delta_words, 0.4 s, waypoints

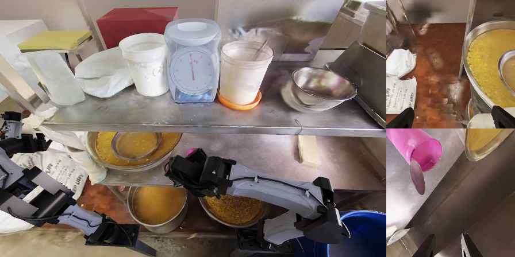R 15 515 338, 4 49 87, -60 -69 41, 32. L -621 486 413, 2 53 85, 100 1 -3, 92. Camera 810, -2 74 67, 100 3 0

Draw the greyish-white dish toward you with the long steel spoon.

R right 11 down 74 away 9 tipnear 9 ccw 26 tipright 12 open 29 L right 0
